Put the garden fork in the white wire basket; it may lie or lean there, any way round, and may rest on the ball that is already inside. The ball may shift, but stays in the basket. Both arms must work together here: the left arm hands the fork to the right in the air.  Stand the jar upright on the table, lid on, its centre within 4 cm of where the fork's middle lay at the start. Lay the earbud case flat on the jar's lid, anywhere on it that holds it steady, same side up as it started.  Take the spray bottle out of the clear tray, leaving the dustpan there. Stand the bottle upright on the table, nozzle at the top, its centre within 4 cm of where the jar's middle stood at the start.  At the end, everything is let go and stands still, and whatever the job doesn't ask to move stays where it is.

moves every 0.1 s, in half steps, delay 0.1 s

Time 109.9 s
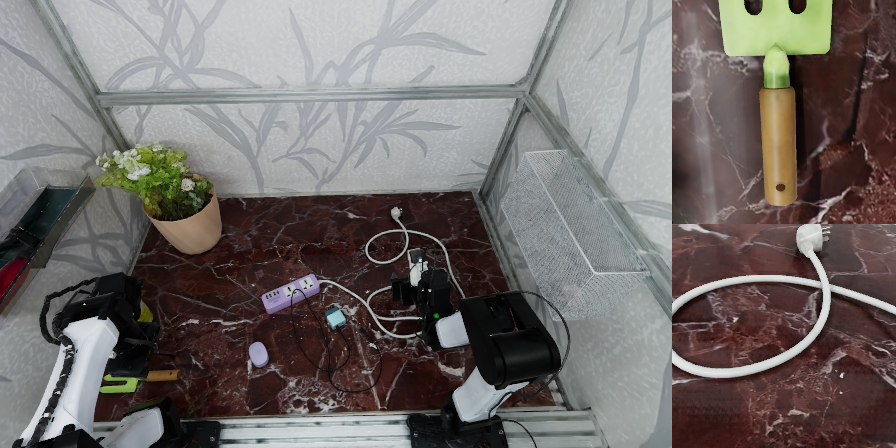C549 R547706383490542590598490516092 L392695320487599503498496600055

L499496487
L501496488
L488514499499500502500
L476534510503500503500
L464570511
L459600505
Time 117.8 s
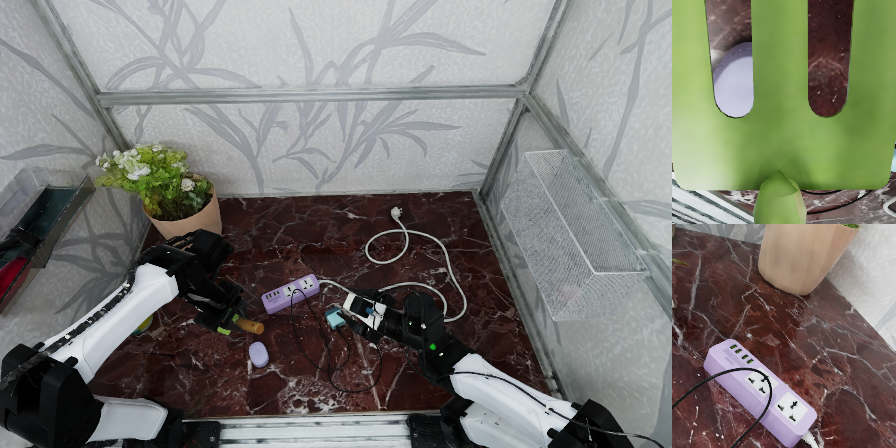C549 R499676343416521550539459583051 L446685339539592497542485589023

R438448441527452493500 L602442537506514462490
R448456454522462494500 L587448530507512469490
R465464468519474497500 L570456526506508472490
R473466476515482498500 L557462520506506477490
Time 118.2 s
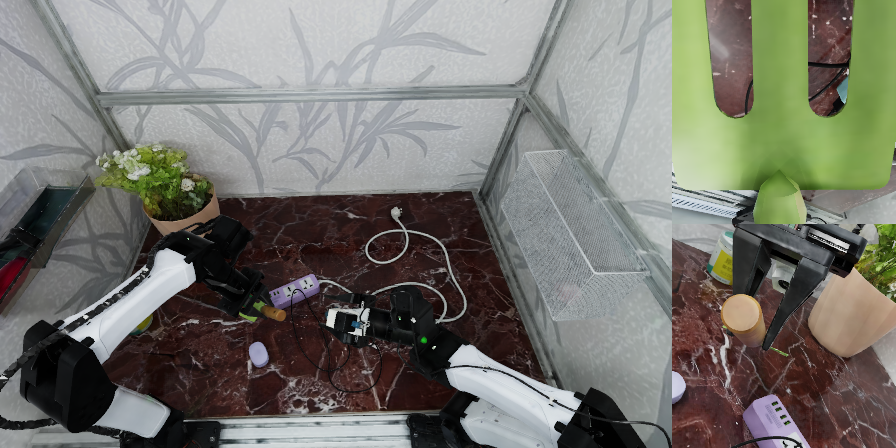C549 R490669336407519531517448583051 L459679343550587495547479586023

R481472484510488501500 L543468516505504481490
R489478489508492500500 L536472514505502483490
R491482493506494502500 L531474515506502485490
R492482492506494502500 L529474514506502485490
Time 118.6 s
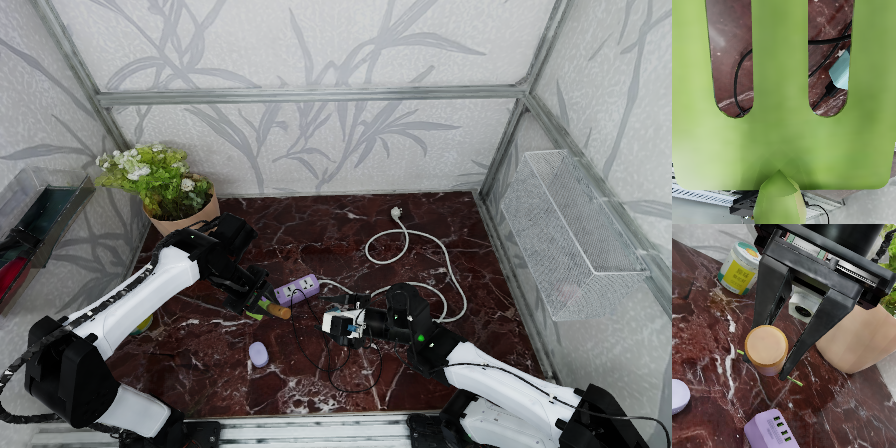C549 R488668334406519528513444582051 L461678343552585493547478585023

R492482492503494503500 L527474514506502487490
R491482493503494503500 L527474514506502487490
R491482493503494503500 L527474514506502487490
R493480494503494503500 L527476514506502487490
R493478494505496504500 L527476514506502487490
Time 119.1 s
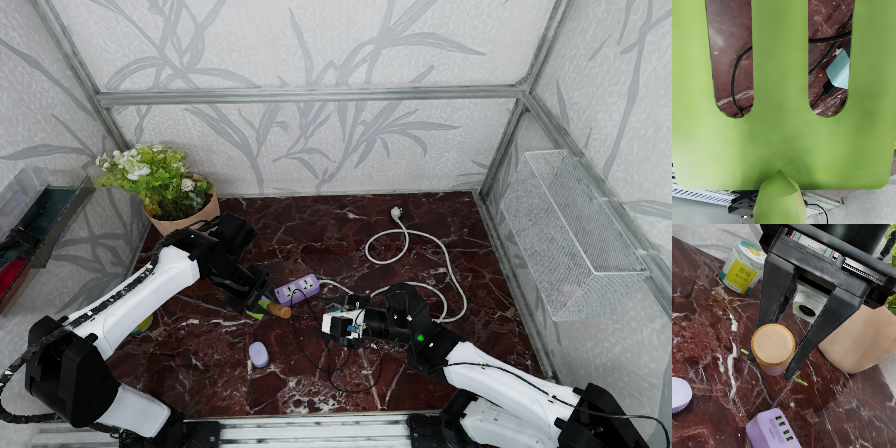C549 R488668334406520527512444582051 L462678343553585494547477585023

R493478494505496504500 L524480511506502487490
R493478494505496504500 L518484509503500488490
R493478494505496504500 L518484509503500490490
R493478494505496504500 L517486507503500490490
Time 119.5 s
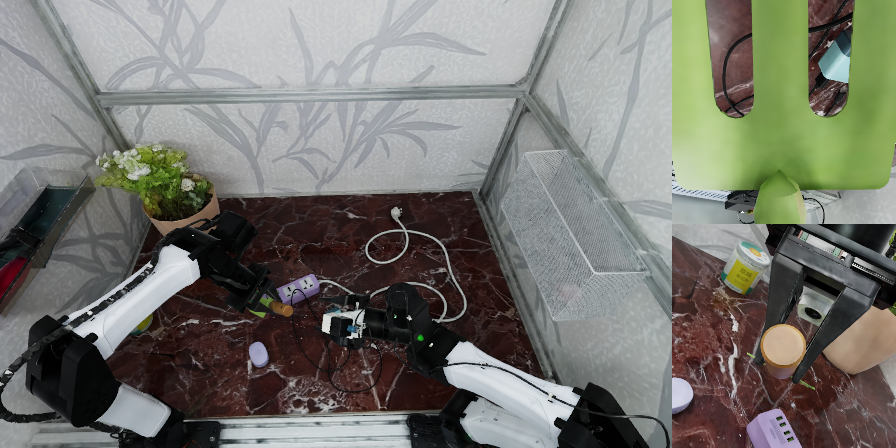C549 R488668334406520527512444582051 L463677344554584494547476585023

R493478494505496504500 L517486507502500492490
R495478496505496504500 L516486509505500491490
R497484497 L516486509504502493490
R499490498 L516486509504502493490
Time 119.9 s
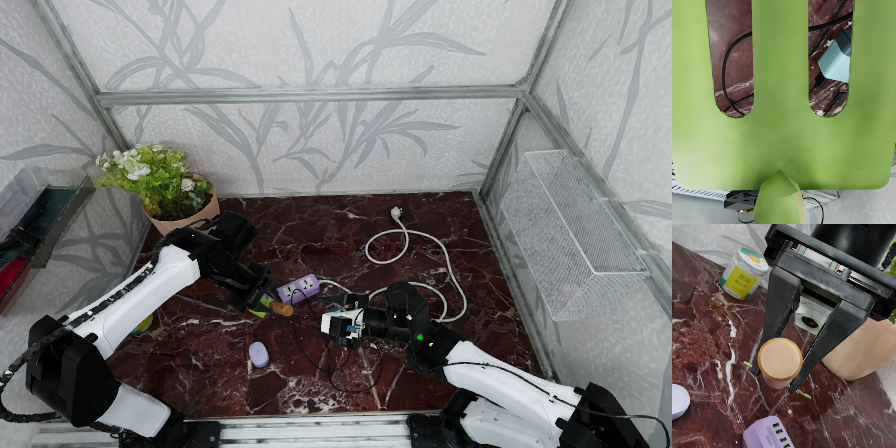C549 R487667334405518527512443581051 L463677344554584494547476585023

R501496498 L515486506504502493490
R501496498 L515486506504502493490
R501496498 L515486506504502493490
R501496498 L515486506504502493490
R501496498 L515486506505502491490
R501496498 L514486508504500493490
R501496498 L510488507502500492490
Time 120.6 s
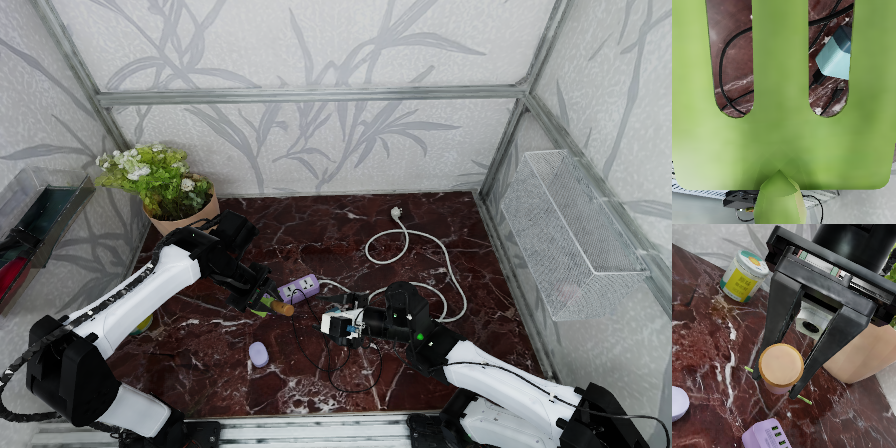C549 R487666333405518526511443581051 L463677344555583494547475585023

R501496498 L509490507
L507492504
L507492506
L507494506
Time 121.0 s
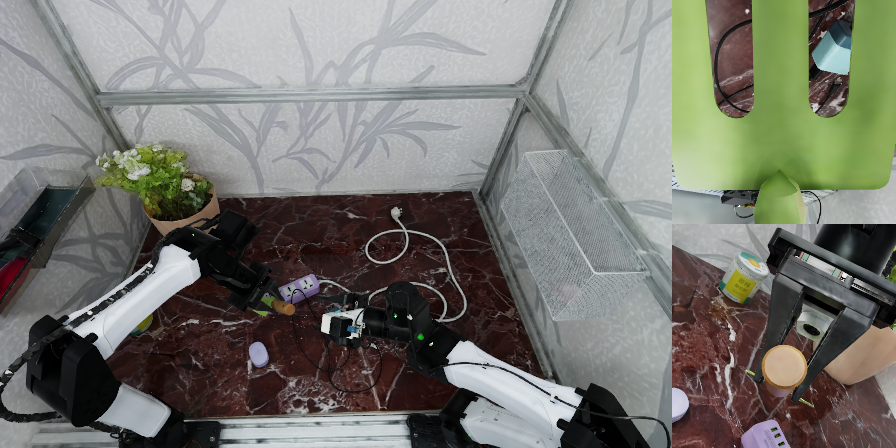C549 R487666333405518526512443581051 L464676344556583494547474585023

L507494506
L505494505
R480494513503506503500 L505494505
R458488526507510506500 L505494505
R431494531505508505500 L505494505
R420500534505508505500 L505494505
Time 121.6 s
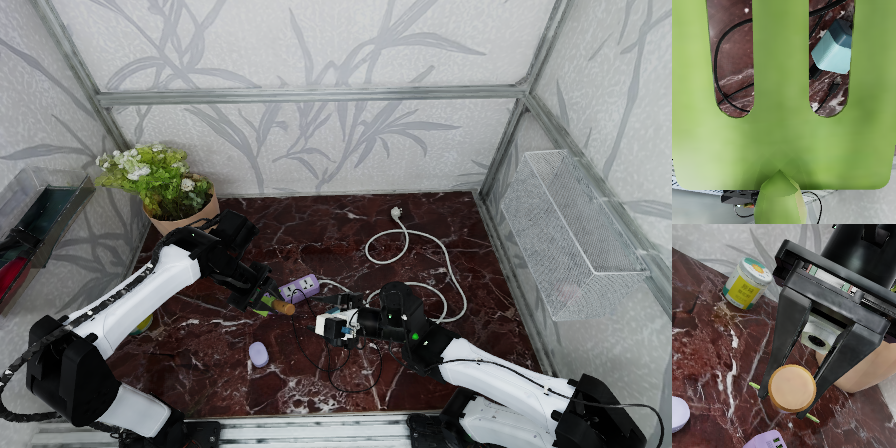C549 R482666333405518524510442581051 L464676344556583494547474585023

R432504529501506504500 L505494505
R446504522499506504500 L507494506
R466500519499506504500 L505494504
R473500515497506503500 L505496504
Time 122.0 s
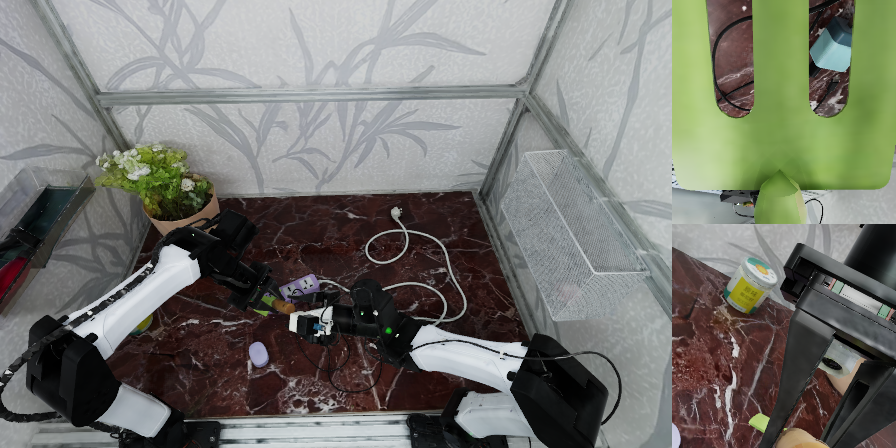C549 R472669335405519523508442581051 L464676344557582494547474584023

R486502513497506503500 L503498503
R492502512497506503500 L501498502
R497502512499506504500 L501498502
R497502510497506503500
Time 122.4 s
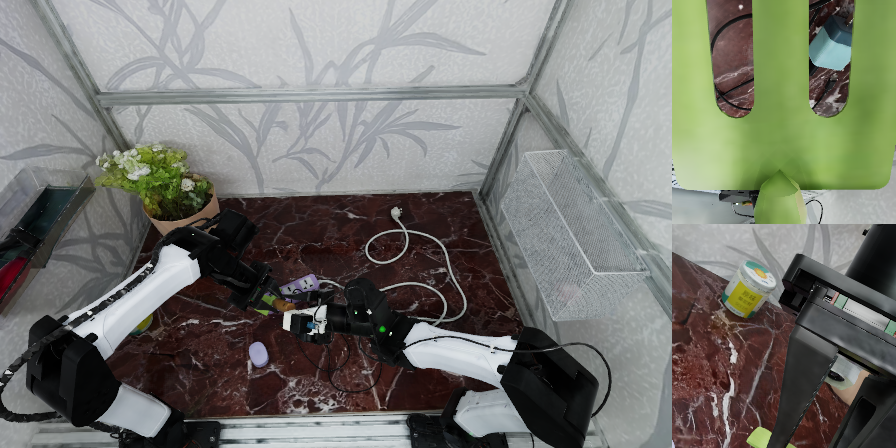C549 R469668336405519523508442581051 L465676344557582495547473584023

R497504510498506501500
R497506510
R497506510
R497506510
R499506510
R497506510
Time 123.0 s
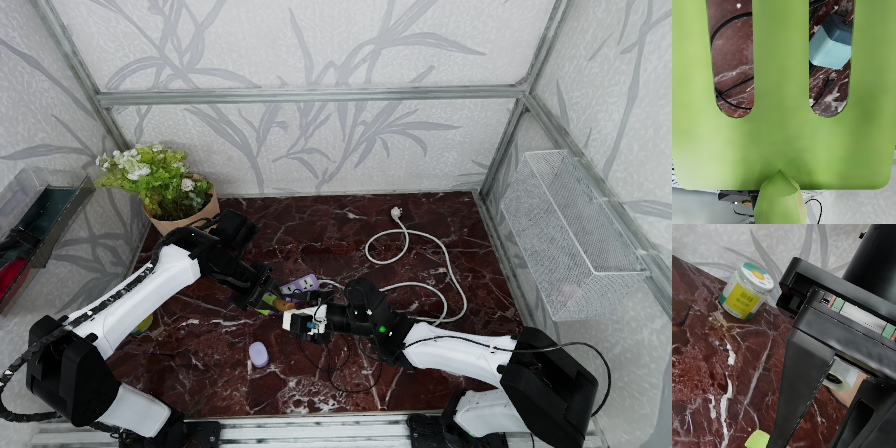C549 R469668336405518524509442581051 L465675345558582495546473584023

R498504508
R498502506
R498502506
R498502506
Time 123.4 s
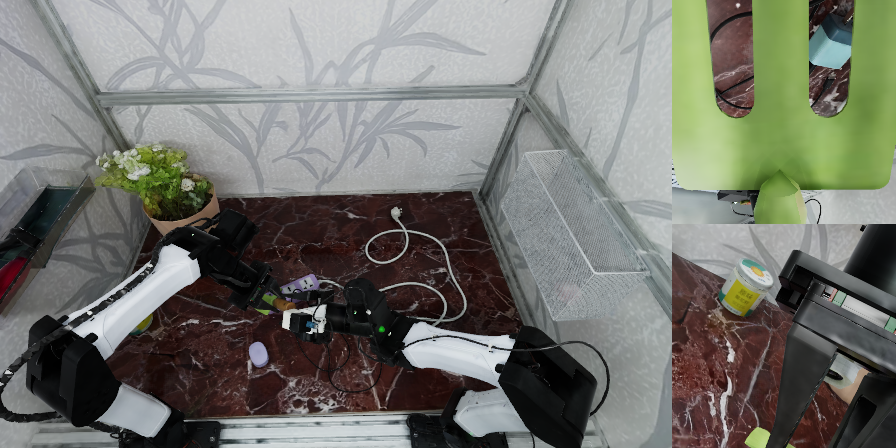C549 R469669336405519524509442581051 L465675345558582495546473584023

R498502506
R498502506
R498502506
R499502504
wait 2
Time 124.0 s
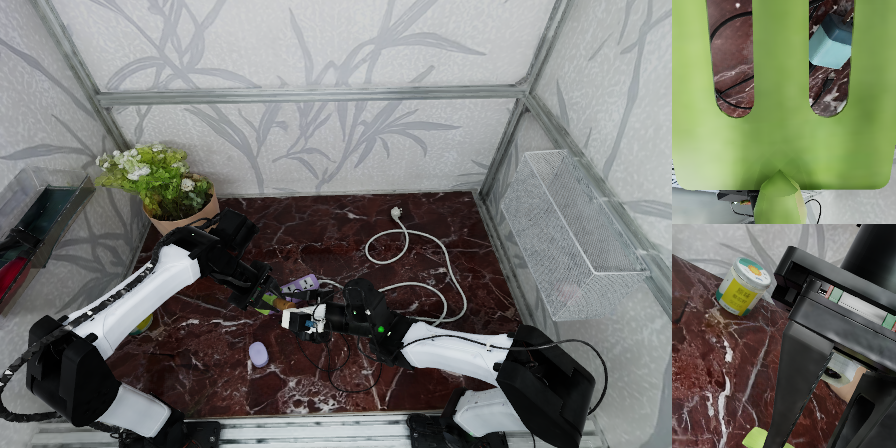C549 R469669337405518525511443581051 L465675345558582495546473584023

hold
hold
hold
R502502501500500500460
R502502501500500500460
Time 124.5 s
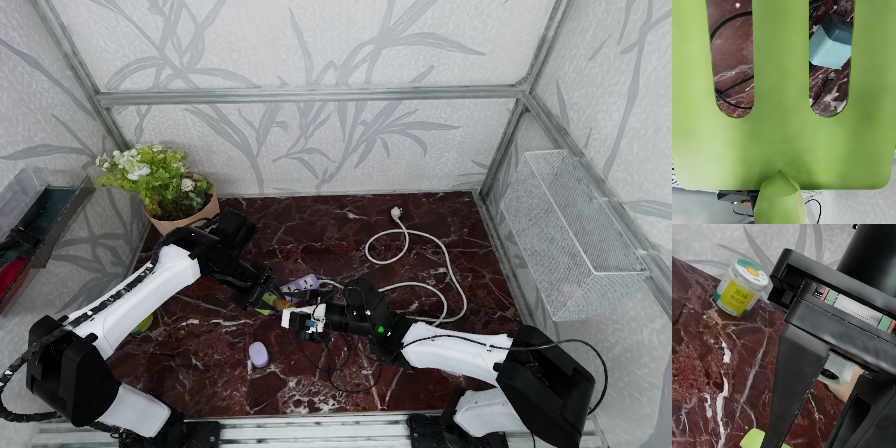C549 R469669337405518526511443581041 L465675345558582495546473584023

R502502501500500500468
R501506498501498498477
R501506498501498498477
R501506498501498498477
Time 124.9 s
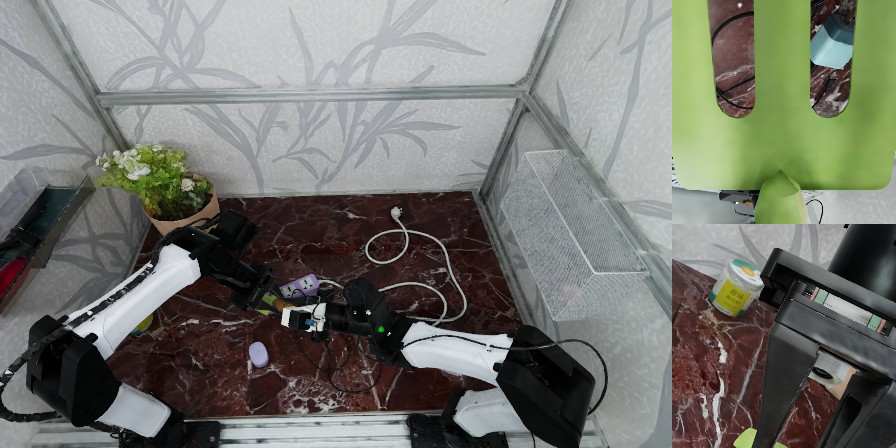C549 R469668338405517527512443581023 L465675344557582495547473584023

R501506498
R501506498
R501506498
R501506498
R501506498
R501504498
R501506498
R501504498
R501506498
R501504498
R501504498
R501504498
R501504498
R501504498
R501504498
R501504498
R501504498
R501504498
R501504496
R501504496
R501504496
R501504498
R501504496
R501504498
R501504498
R501504496 L500500500500500500540
R501504496 L500498500500500500540
R501504498 L498500499501500502540
R501496502 L493504496501502504531
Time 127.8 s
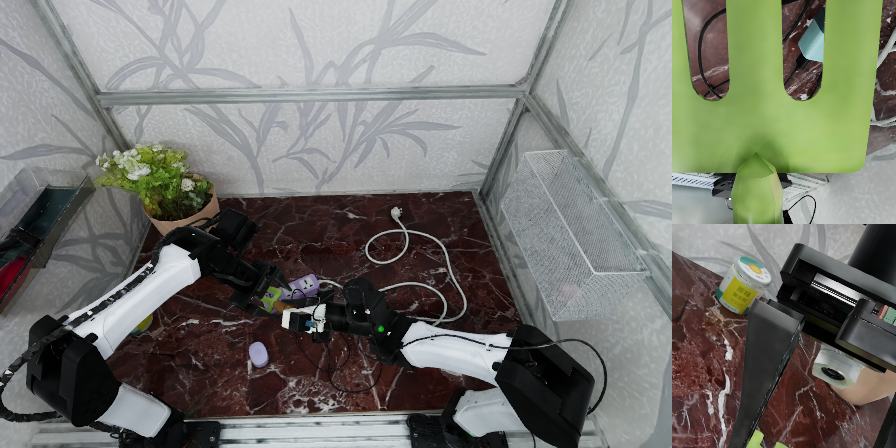C549 R469670337405519525510442581023 L466675345559580495545472585063

R501492504 L489508495500504506526
R501490504499504504490 L490508493500504508511
R501488504500504506490 L488510492500504508500
R501488504500504506490 L488510492502504509500
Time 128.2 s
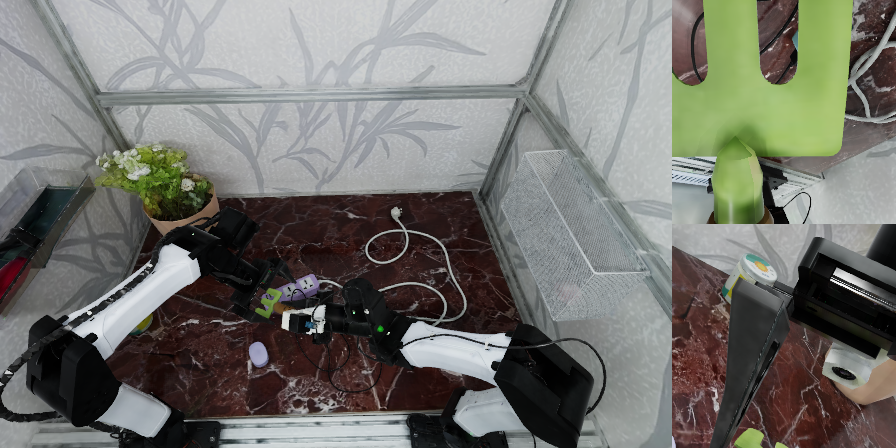C549 R469670337405520524508443581023 L466674346560580496544471585091

R501486504500504506490 L485512494500504508500
R502486507500504506490 L469496485497504512500
R502486507500506506490 L452480478492504514500
R502486507500506506490 L416470481497506524500
R502486507500506506490 L384472482503506534500
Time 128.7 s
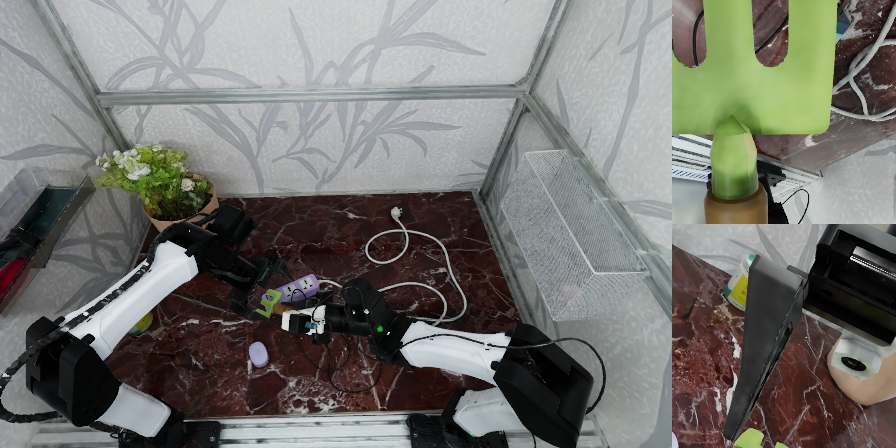C549 R469671336405520523508443582023 L465671346560580496543472586091

R522478512498518508490 L372500477509510542500
R543470518495528509490 L368520465511516549500
R581444529496550515490 L355538462519520557500
R612414539495568524490 L338552463523522565500
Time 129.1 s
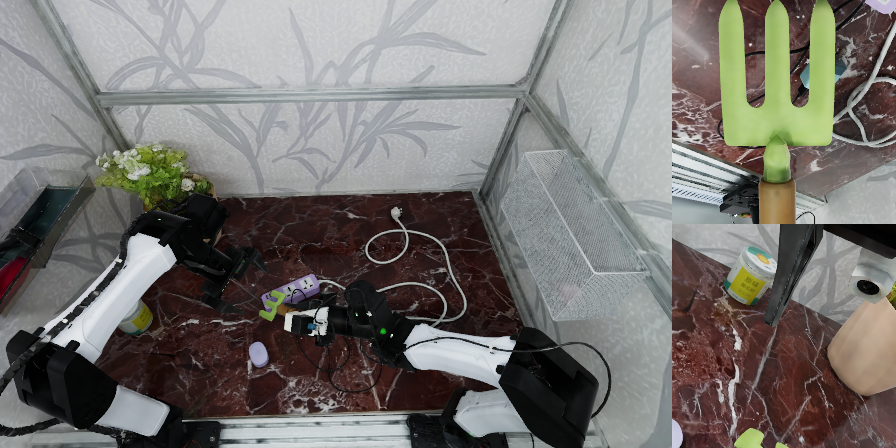C549 R472671336406521527511444582023 L450667347550586503545471584091

R635394552495586532490 L319562472529522575500
R649392562495594534490 L312562483534524578500
R656402566490600535490 L307562486535526582500
R662412566486602534490 L304560487535526584500
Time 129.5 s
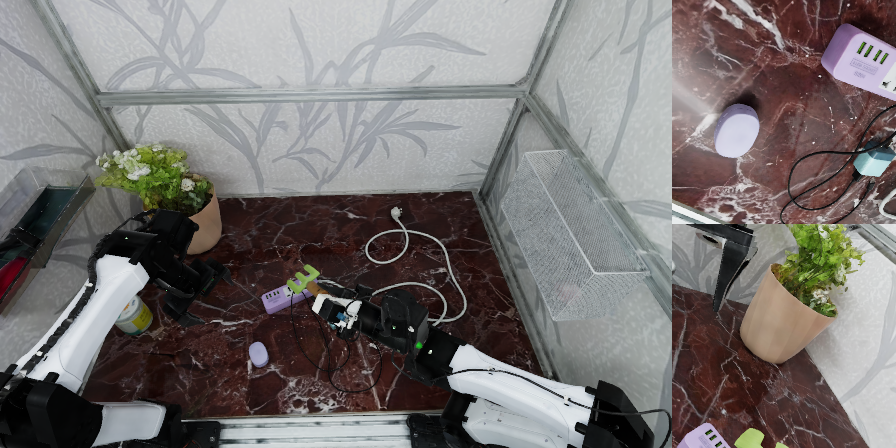C549 R490654340419507558545445571023 L428674344526595515555472579091

R667406563488604536490 L305556485532526586500
R672386560491604539490 L307552486530526587500
R680374554496604543490 L318546489526526584500
R684374547498604543490 L330540492523526581500
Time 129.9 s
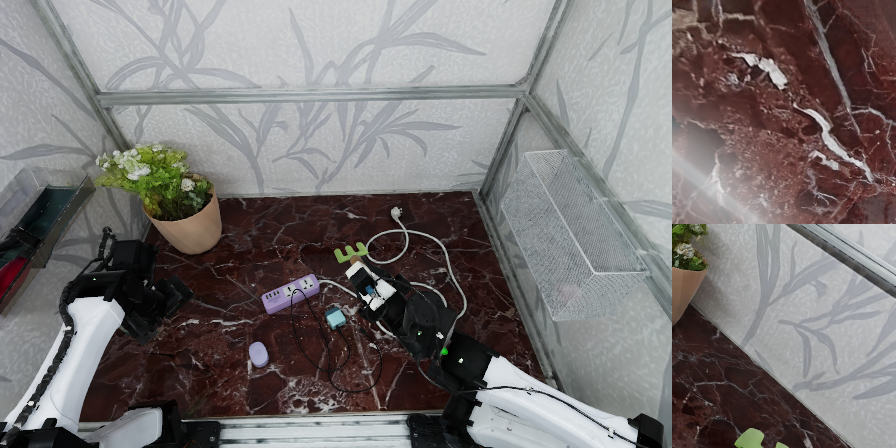C549 R510642348451503587577454545023 L401684342496594533566478572091

R690380542498606545490 L357532500520526570500
R694384540498606545490 L379524504518526563500
R692386533500606546490 L407514507515526552500
R688396527498602543490 L427510509511524543500
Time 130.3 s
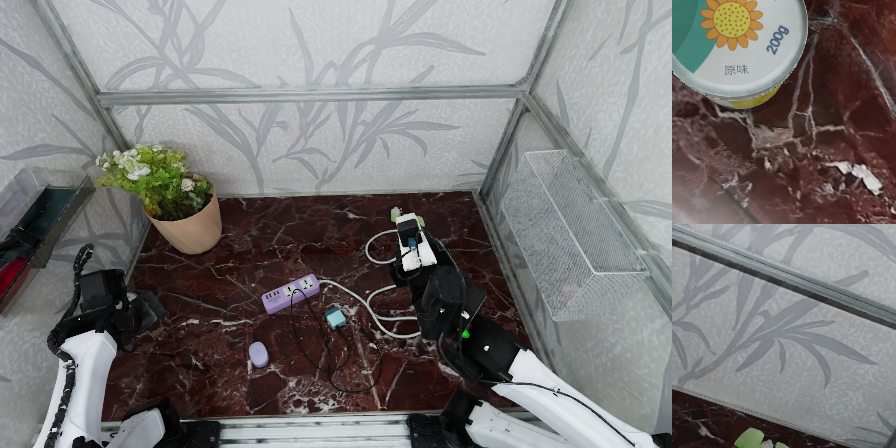C549 R534622356496498600595469503023 L382690340474585545573487567091

R674406517499596541490 L448504506507520535500
R666410509501590540490 L462504504502516530500
R641426500503578534490 L473504499500512523500
R624440493504568530490 L481504495497508518500
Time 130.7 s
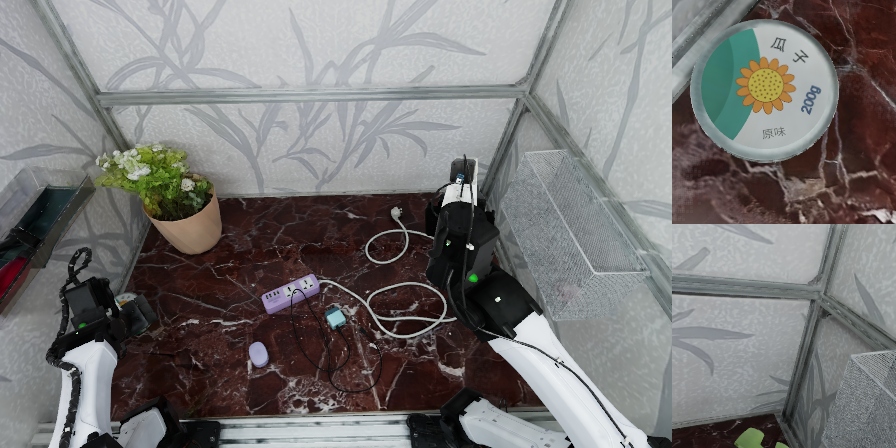C549 R556607364541504591590482460023 L375691342468579553579491561091

R600452484506554524490 L486506490494506515500
R582458481509546521490 L489508487492504514500
R560466479512534518490 L490510485490504512500
R548466478516530517490 L490510485490502512500
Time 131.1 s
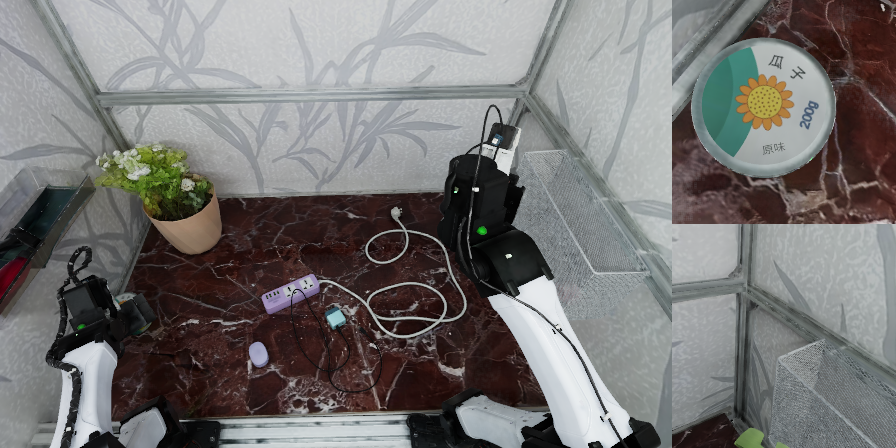C549 R569600366561510579580490440023 L374691343467577554580492560091

R536472477515522513490 L490510485490502512500
R530474475516518511490 L488512484490502512500
R526478474514516508490 L488510484490502512500
R526478474514516508490 L488510484490502512500
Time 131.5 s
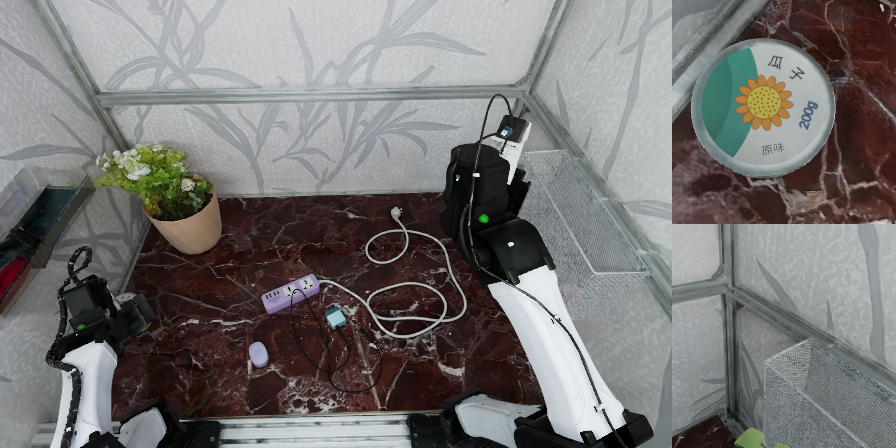C549 R571599367564511576577492437023 L374691343467577555580492559091

R526478474514516508490 L490512485490502512500
R524476473515516506490 L490512485490502512500
R523476475515516506490 L490512485490502512500
R523474475515514506490 L488512484490502512500
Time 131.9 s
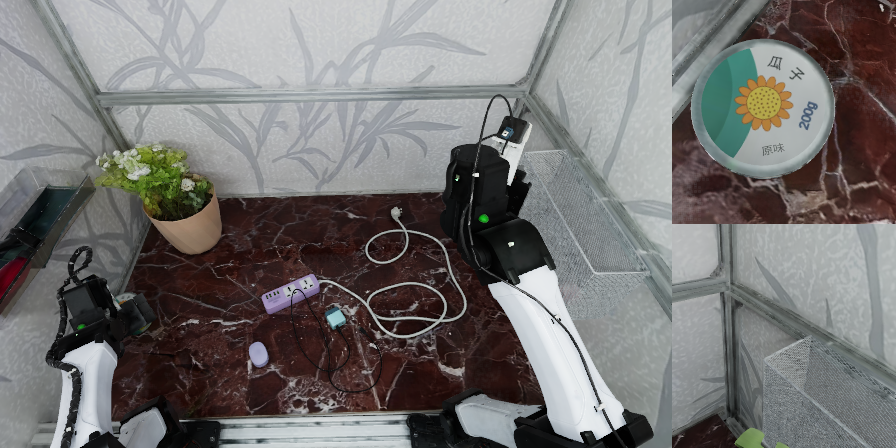C549 R571599367564512576577493436023 L374690343467577555580492559091

R523474475515514506490 L488512484490502512500
R523474475515514506490 L490510485493502510500
R523474477515514506490 L491506487493500509500
R523476477515514506490 L491506487493500509500
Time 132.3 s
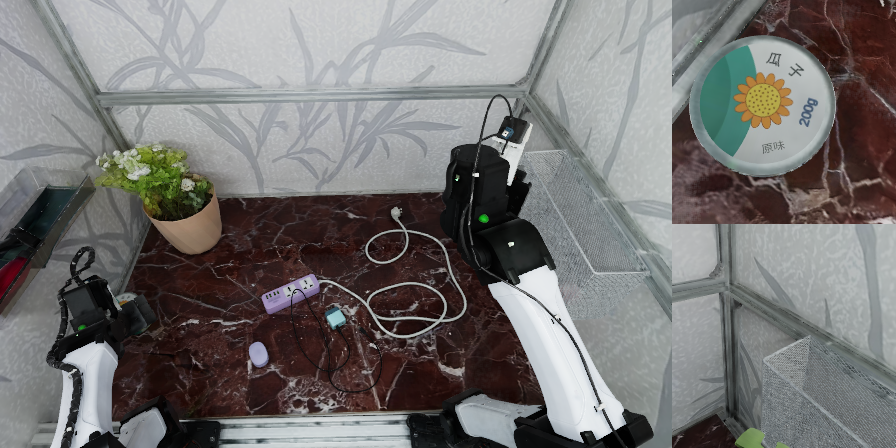C549 R571599367564512576577493436023 L374691342467577554581494558091

R523476477515514506490 L491506487493498509500
R523476477515514506490 L491506487493498509500
R523476477515514506490 L491506487494498507500
R523476477515514506490 L491508487494498507500
R520476479513512506490 L491508489494500507500
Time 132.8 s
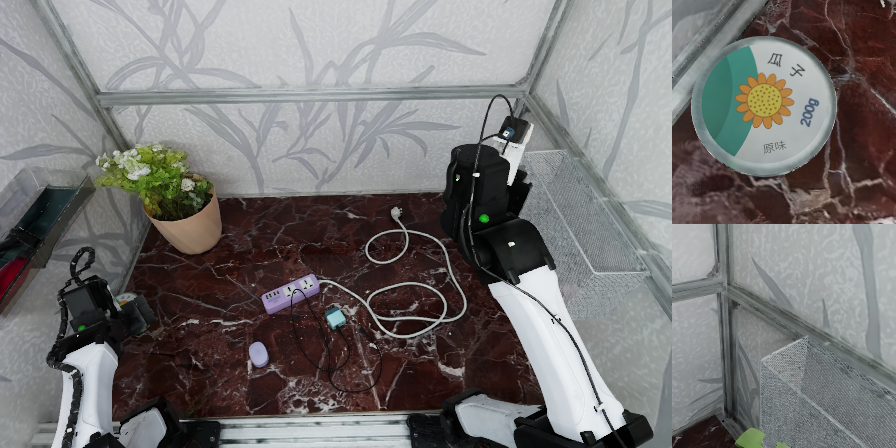C549 R572599366565512575576493435023 L374691342467577555581494558091

R514478481513510506490 L491508487494500507500
R511482484509506505490 L491508487494500507500
R507488490507504504490 L491508487493500509500
R505490491 L491508487493498509500
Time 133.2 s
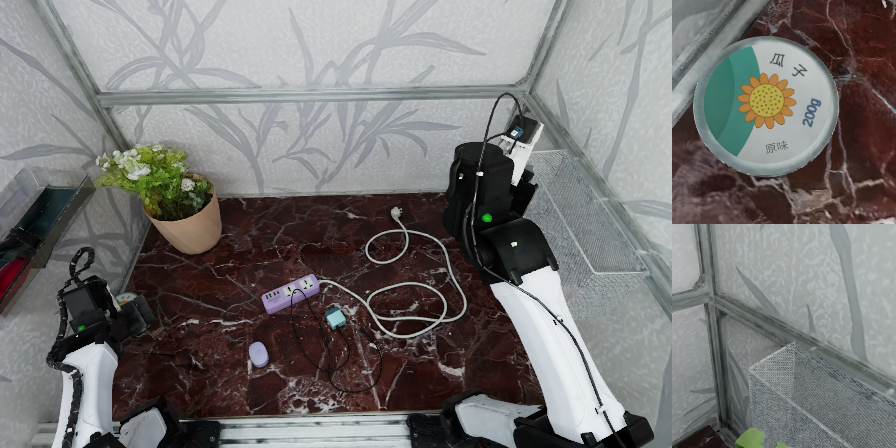C549 R574597365568510573573497432023 L374691342467577554581494558091

R504492493 L491508487493498509500
R502494492 L493506490494500507500
R502494492 L493506490494500507500
R502494492 L493506490494500507500
R502494494 L493506490494500507500
R502494494 L493506490494500507500
R502496494 L493506490494500507500
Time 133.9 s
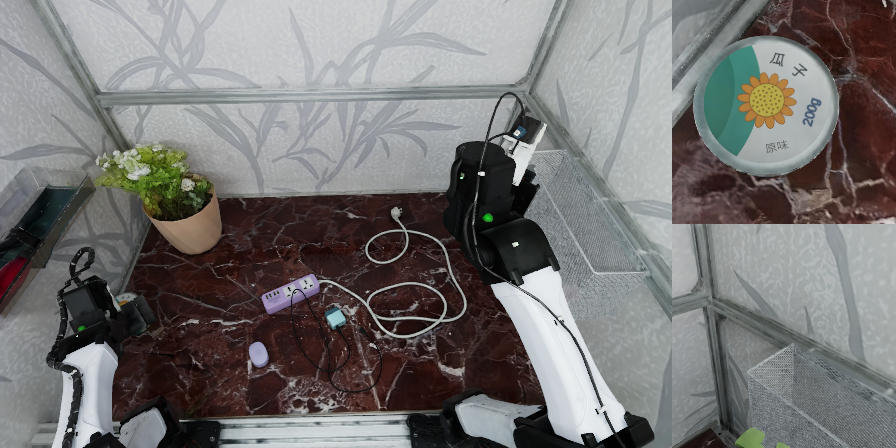C549 R574597364569509572573499431023 L374691342467577554581494558091

R502496494 L491506489493500509500
R501498496 L491506489493500509500
R501498496 L493506490494498507500
R501498496 L493508490494498507500
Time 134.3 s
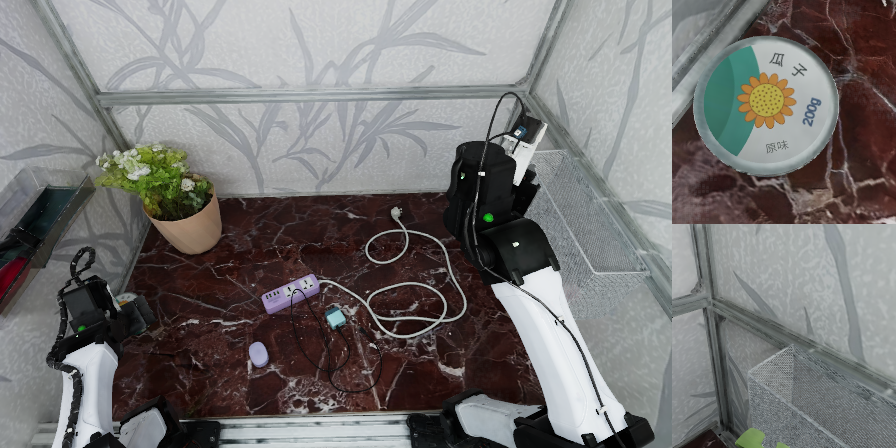C549 R574596364569509572572499431023 L374691342466577554581495558091

R501498496 L493506490495498505500
R501498496 L494506490495498505500
R501498496 L494506490495500505500
R501498496 L494506490495498505500
L494506490495500505500
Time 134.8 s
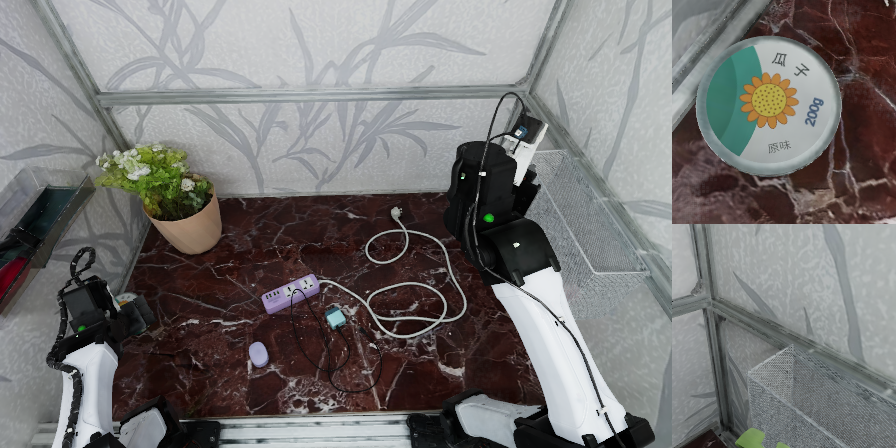C549 R574596364569509572572499431023 L374691342466577554581495558091

L494506490495498505500
L494506490495498505500
L494506490495498505500
R519492499498504499490 L484526504495498505500
R536484498498508501490 L473544515495498505500
R569468497495518503490 L462568533496498505500
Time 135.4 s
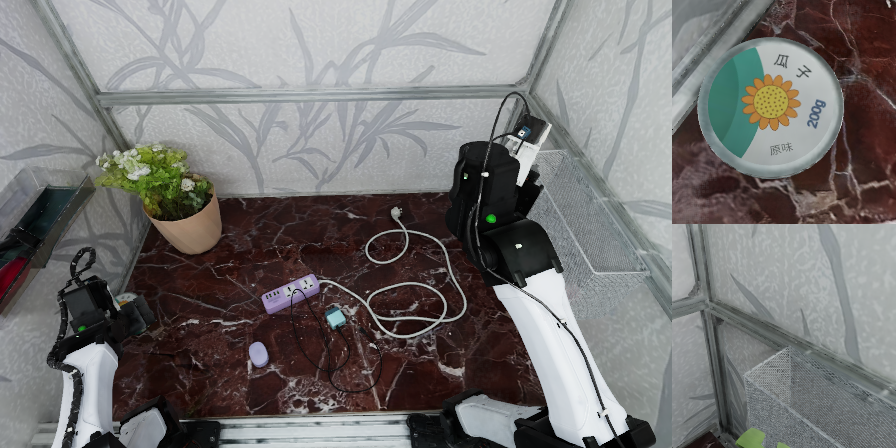C549 R576595363570509571571500430023 L373692342465577554581496558091

R587464501492522506490 L452578545
R594492514482520512490 L450570554502500507500
R589526523473514515490 L445556562507500510500
R577580542461502527490 L450536559511500511500
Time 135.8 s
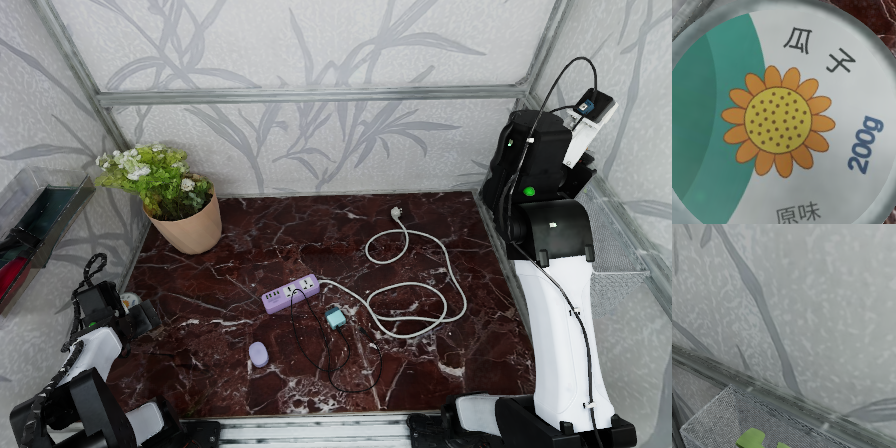C549 R593586360581510557557505418023 L369708347468582548580497559091

R567618556454494537490 L457528550511500511500
R556644566452488545490 L467514536509500511500
R548654565453484549490 L474510528508500508500
R539652561459484549490 L481502517506500508500
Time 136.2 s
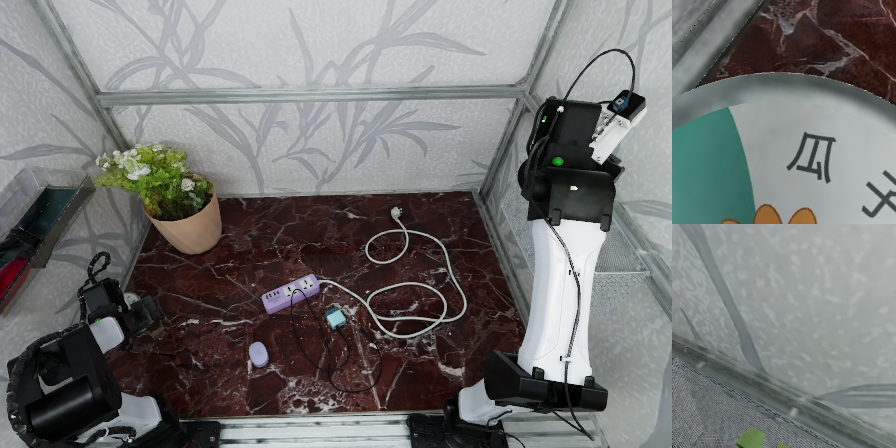C549 R608598365581532548552498414023 L364714354466579550580497559091

R533644553464486546490 L485500508502500507500
R525626544473490538490 L489498503
R523612537479492531490 L492500500
R517592530481494524490 L492502498
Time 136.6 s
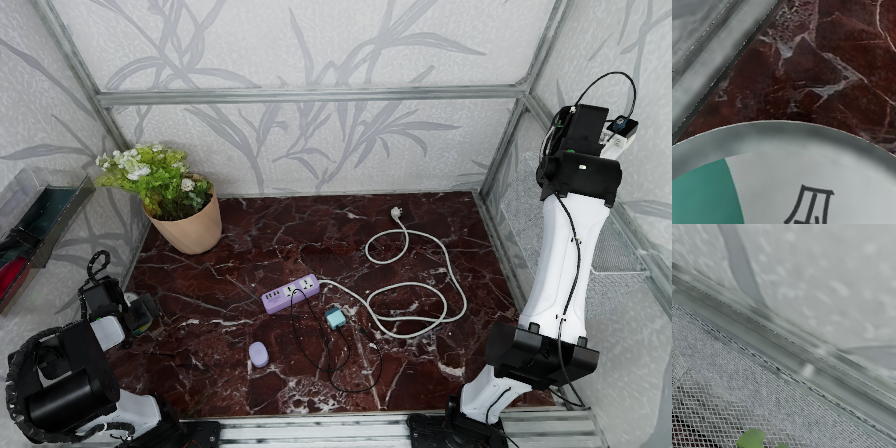C549 R615617372572555543554494416023 L363714356465578552581497559091

R516582523482496520490 L492502498
R511566522486498515490 L492502498
R508558515486498513490 L492502498
R503546511489498509490 L492502498
